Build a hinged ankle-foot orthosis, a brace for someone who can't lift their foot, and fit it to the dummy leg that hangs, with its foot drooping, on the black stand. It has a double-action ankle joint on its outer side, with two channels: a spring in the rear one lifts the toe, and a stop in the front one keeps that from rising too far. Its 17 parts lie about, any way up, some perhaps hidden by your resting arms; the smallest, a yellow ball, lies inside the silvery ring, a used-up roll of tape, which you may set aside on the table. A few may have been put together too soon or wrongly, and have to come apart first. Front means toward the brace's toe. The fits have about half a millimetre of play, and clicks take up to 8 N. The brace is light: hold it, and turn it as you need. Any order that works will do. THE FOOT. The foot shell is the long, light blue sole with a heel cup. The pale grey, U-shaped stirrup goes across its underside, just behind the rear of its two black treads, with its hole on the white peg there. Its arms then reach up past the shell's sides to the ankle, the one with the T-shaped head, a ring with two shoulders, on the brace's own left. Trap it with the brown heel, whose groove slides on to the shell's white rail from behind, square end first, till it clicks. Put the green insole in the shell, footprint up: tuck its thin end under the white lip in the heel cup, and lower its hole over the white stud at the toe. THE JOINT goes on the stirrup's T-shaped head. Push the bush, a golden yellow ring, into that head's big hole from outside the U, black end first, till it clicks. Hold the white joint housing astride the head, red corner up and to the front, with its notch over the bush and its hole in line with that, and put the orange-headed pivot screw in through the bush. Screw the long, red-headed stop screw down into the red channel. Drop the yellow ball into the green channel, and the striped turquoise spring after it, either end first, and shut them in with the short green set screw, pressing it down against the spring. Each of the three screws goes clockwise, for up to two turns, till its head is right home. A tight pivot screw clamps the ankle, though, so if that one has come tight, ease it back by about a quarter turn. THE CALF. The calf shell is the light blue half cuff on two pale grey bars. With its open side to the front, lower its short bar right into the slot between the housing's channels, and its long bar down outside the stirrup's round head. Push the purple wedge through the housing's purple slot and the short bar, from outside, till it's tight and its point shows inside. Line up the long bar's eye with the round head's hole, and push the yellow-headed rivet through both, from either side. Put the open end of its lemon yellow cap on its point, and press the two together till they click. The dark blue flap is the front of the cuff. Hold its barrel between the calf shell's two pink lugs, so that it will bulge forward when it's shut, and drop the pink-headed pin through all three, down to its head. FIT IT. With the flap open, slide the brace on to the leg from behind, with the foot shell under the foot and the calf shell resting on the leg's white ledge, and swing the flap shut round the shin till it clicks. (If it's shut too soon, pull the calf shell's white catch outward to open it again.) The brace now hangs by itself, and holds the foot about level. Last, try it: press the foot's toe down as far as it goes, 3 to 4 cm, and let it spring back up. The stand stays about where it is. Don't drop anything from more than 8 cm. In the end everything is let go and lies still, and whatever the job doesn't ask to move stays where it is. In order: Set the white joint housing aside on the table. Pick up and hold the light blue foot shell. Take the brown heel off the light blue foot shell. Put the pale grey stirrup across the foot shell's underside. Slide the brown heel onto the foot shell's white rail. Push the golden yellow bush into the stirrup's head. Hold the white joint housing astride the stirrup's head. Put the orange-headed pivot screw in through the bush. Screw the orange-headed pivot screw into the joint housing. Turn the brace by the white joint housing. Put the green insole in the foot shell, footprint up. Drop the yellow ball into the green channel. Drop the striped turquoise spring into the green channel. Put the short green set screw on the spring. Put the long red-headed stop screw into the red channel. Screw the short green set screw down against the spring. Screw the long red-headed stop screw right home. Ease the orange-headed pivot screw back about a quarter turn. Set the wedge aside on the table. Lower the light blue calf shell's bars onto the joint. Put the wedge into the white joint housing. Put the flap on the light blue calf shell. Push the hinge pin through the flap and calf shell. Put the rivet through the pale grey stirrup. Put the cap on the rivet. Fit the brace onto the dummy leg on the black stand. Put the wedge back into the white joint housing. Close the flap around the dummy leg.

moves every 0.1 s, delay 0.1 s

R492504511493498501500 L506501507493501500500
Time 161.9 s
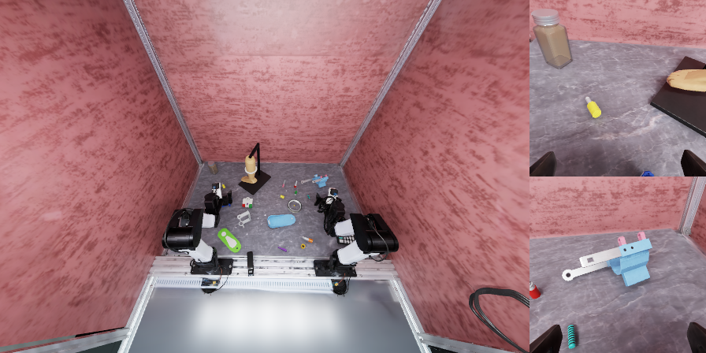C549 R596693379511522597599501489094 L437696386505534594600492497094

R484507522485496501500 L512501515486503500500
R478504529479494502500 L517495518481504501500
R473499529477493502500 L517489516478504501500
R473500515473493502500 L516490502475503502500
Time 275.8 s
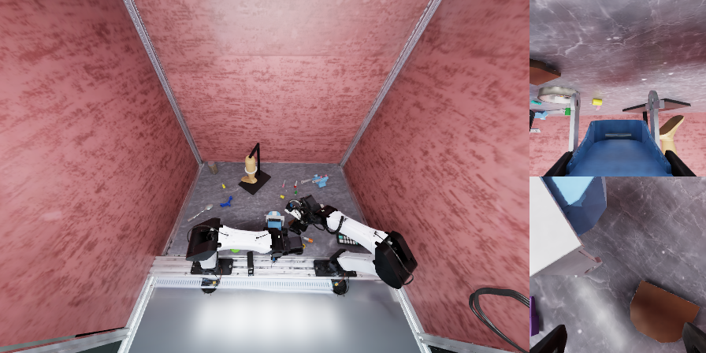C549 R541703335456588520560512579087 L515688322503572570400499505068

R513505507507517496500 L490466481502496500490
R512503509507517497500 L480466492505494502490
R513503509508518498500 L469465503507491504490
R515504507509519498500 L464457508509489505490
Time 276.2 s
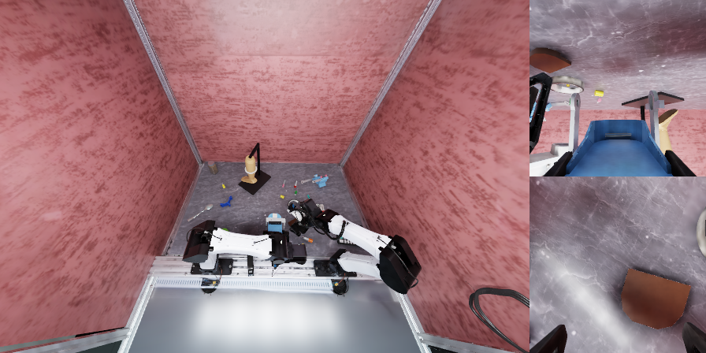C549 R544705334463589527571509569087 L512680316501572570400499502068

R512502507508515498500 L472462508509492503490
R511501509509516499500 L470464514510492504490
R511501509509517499500 L465468520511491505490
R514502508510519499500 L461466525512489506490
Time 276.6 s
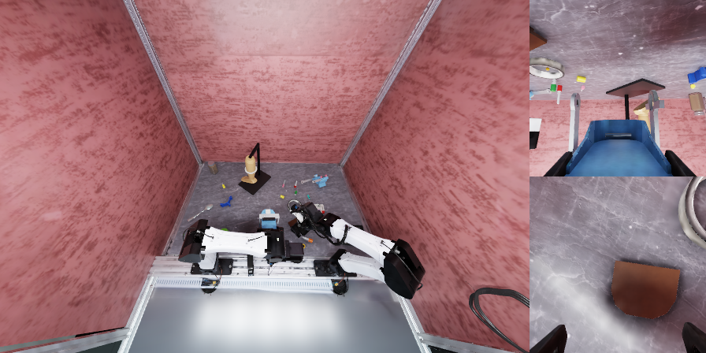C549 R547707334468589534580506560087 L505672318494568573400497495068

R512500509509516499500 L467469523511491505490
R509499510508512500500 L468472522509488503490
R506498510508508500500 L469476521508485501490
R504498509507505500500 L473486519504481497490
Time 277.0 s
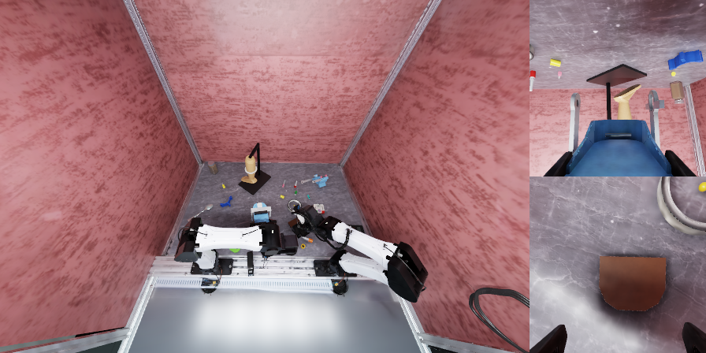C549 R549707334473588539585504552087 L496667324485565575402497483068

R503497508507504500500 L477494514501479494490
R502497508507504500500 L483501509498478491490
R502497507506503500500 L487507504495477489490
R502498505504502500500 L489512501493476489490
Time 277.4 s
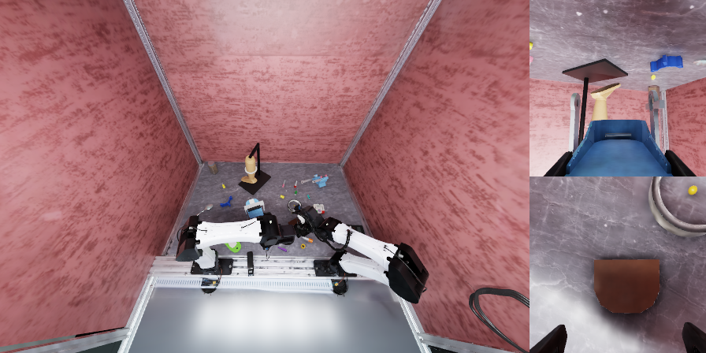C549 R550707335474586543587502550087 L491667329476567570407507463068

R501499503 L490516499492475490490
L492517498491475491490
L492518498491474491490
L493516497491474491490
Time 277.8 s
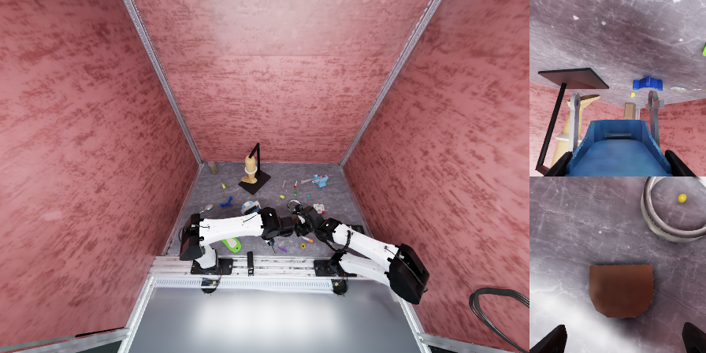C549 R550707336474585545587500549087 L490672330471575559420515442068

L493516496492474491490
L494515495492473491490
L494516495492473491490
L495515495491472491490
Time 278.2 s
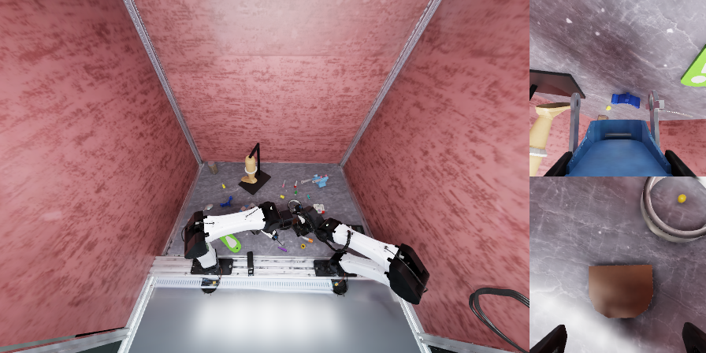C549 R550707336474585545587500549087 L488676330467582547439519423068

L496515495491472491490
L498514494491472492490
L499514494492472492490
L499514493491472493490
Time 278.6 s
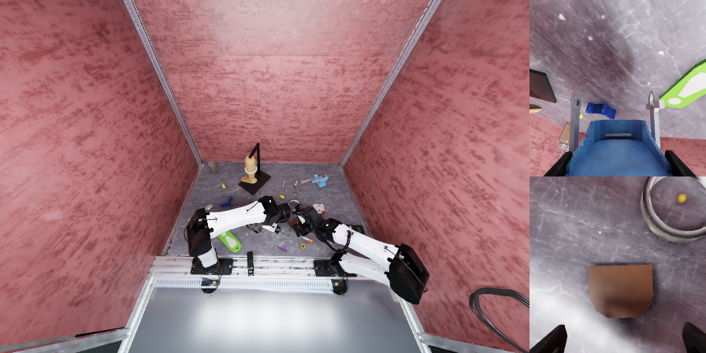C549 R550707336474585545587500549087 L488680331466588533462520410068

L499514493491471493490
L500513493491471493490
L501512492491471493490
L501511492490471494490
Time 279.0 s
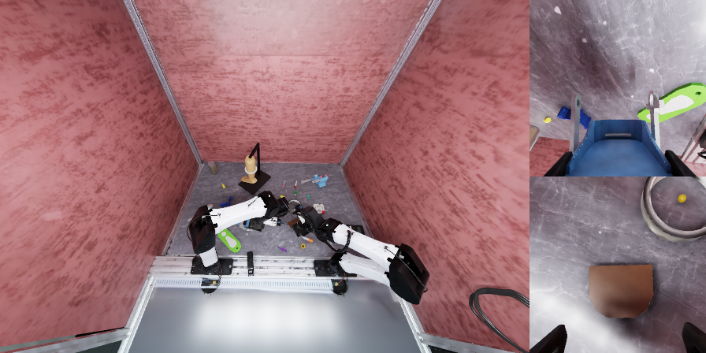C549 R550707336474585545587500549087 L487683331467592520489518402068

L501511492490470494490
L502511492490470494490
L502510491489470495490
L504509491489470495490
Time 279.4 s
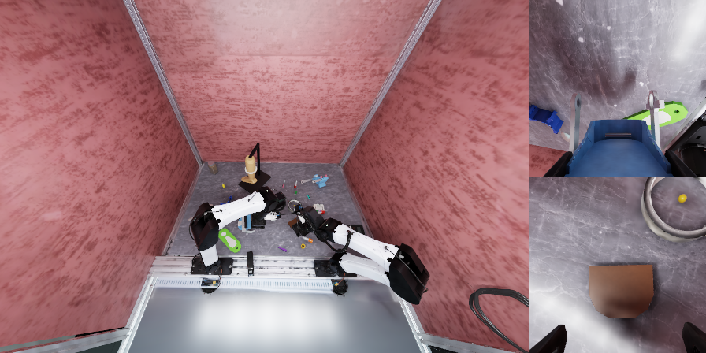C549 R550707336474585545587501549087 L487686332471595508516513402068

L504509492488470495490
L504508491488470495490
L505508491487470495490
L506506491487469496490
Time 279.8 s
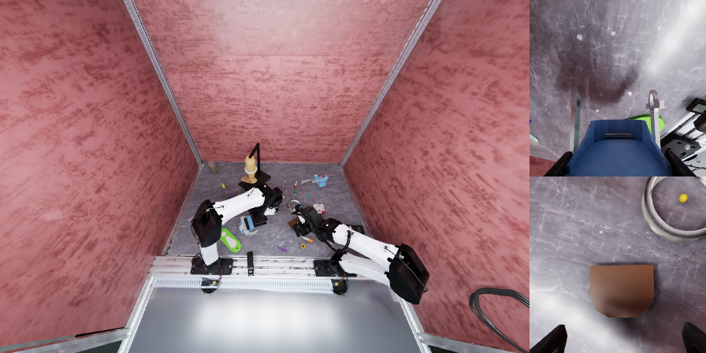C549 R550707336474585545587501549087 L488688333476597496542506409068

L507506491487469496490
L508505492486469496490
L508505492486469496490
L508504492485469496490
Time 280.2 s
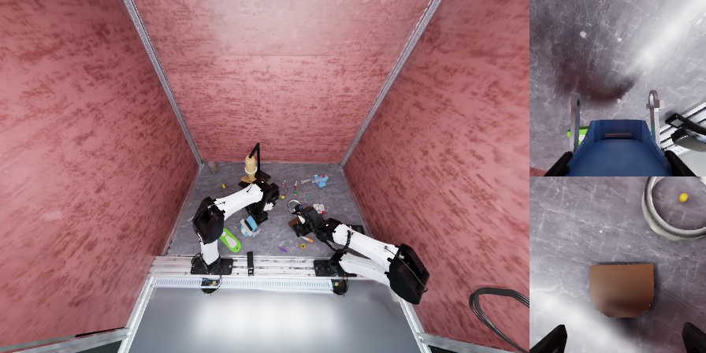C549 R550707336474586545587501549087 L488690335484598486565500424068

L509503492484469496490
L509502492484469496490
L510501493483469496490
L511500493483470496490
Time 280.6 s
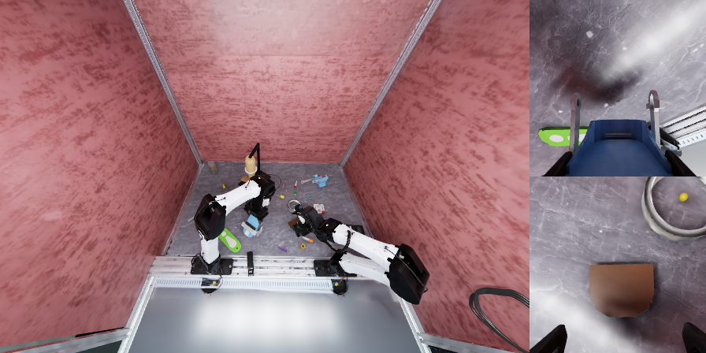C549 R550707336474586545587501549087 L489691336492597476583493444068

L512500493482469495490
L512499493481469495490
L512498494481469495490
L513497495480469495490
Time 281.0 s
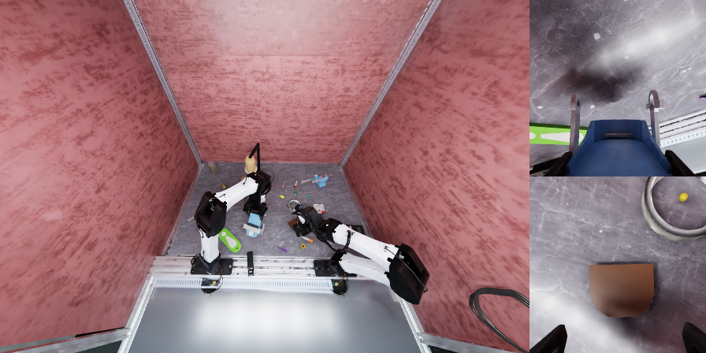C549 R550707336474586545587501549087 L490692339503595469594487469068

L514496496480469494490
L514495497479469494490
L514494498479469494490
L515493499478470493490
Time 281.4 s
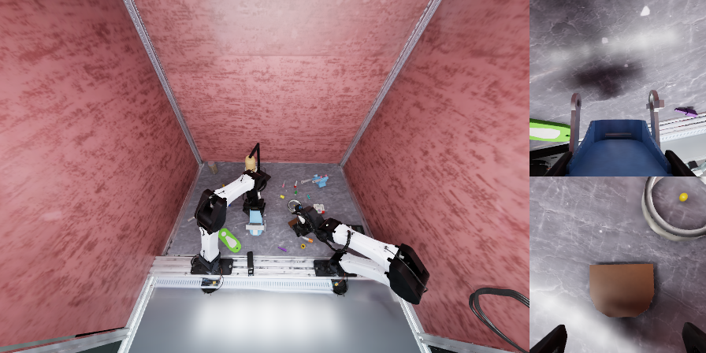C549 R550707336474586545587501549087 L490693342514592463599483496068

L516492499477470493490
L516491500477470492490
L516490501476469492490
L515489502476469491490
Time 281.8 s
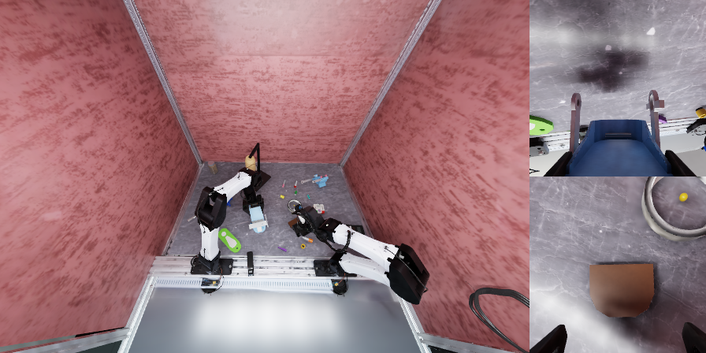C549 R550707336474586545587501549087 L490693345526588460596482523068

L515487503475469491490
L515487505475470490490
L516485506474470490490
L516485507474470489490
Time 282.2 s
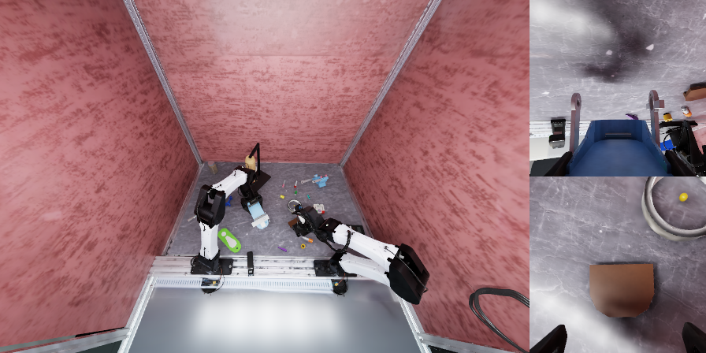C549 R550707336474586545587501549087 L490693350538582458586484548068

L515483507474470488490
L514482508473470487490
L514482510473470487490
L522487506473472487490
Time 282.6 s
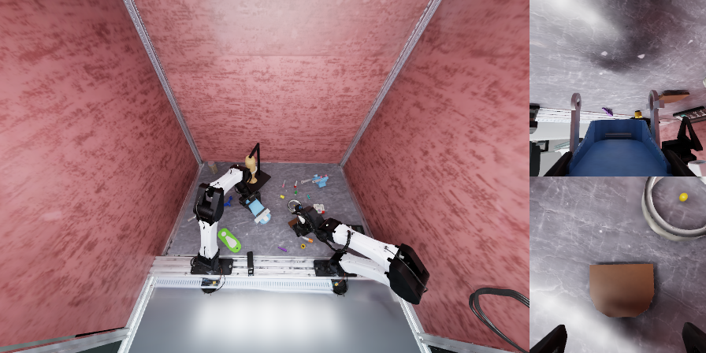C549 R550707336474586545587501549087 L489692354551576460571489570068

L529492503474474486490
L533495495478481486490
L531498490480486487490
L529497487483491488490
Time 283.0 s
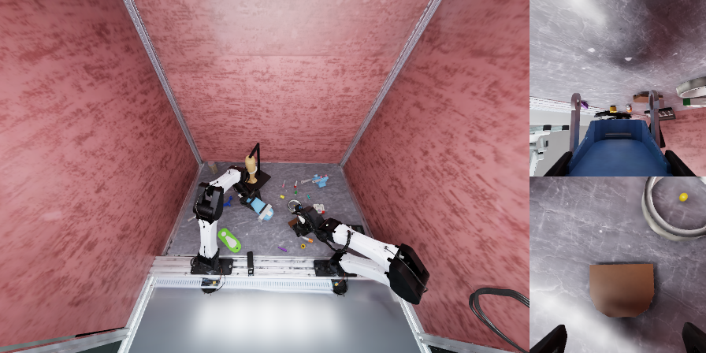C549 R550707336474586545587501549087 L493694356559571463557495582068

L528495487485493488490
L525493487486494489490
L523492488487494489490
L522491488487494489490
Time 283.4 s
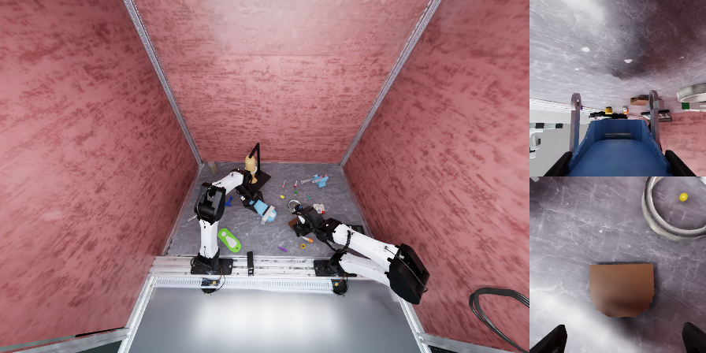C549 R550707336474586545587501549087 L496697355560571463556496583068

L522491487487495488490
L521488487488495488490
L519486488488496488490
L517484489488496488490
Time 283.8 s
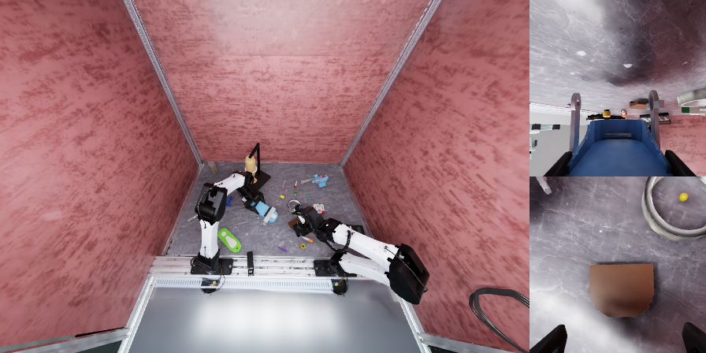C549 R550707336474586545587501549087 L498699354560571463555497584068

L516482489488496488490
L516482489488496488490
L515482489488496488490
L514483489489497488490
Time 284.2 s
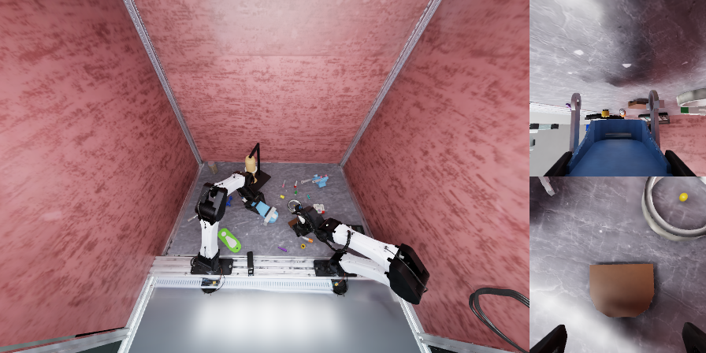C549 R550707336474586545587501549087 L499698354562569463554497584068

L512485490490497490490
L510487491491498491490
L509489494493498492490
L507491496495499494490
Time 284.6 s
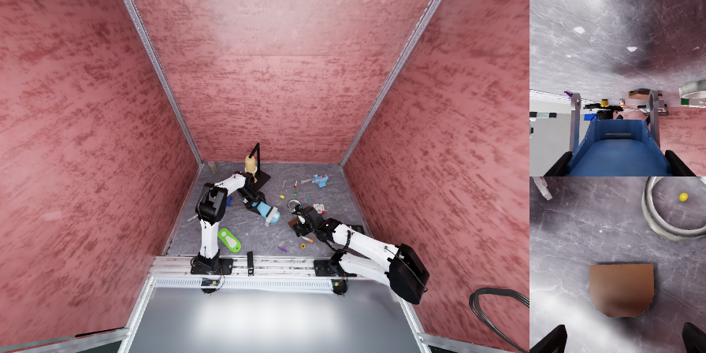C549 R550707336474586545587501549087 L501696352566564459552500585068

L505494499497499495490
L503497500499500497490
L502499501
hold
